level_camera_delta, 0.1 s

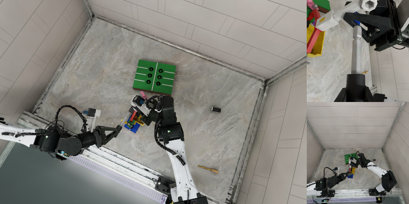R -71 783 192, -75 47 47, -53 -1 -85, 21. L -154 760 81, 86 38 34, 48 -83 -28, 21. Camera 1012, 0 97 26, 100 0 0

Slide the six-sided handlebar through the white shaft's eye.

R500500500500500500479 L509480512498501491479
